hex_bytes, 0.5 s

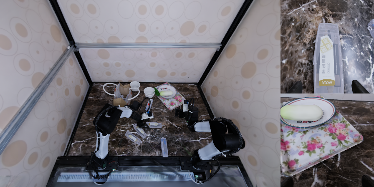R 353 821 520, -5 50 87, 100 -1 7, 95. L 73 868 408, 75 64 -15, -6 -16 -99, 66. Camera 892, 1 77 64, 100 -1 0

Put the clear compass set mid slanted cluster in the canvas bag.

8008008008008008000008058018018008008004DD
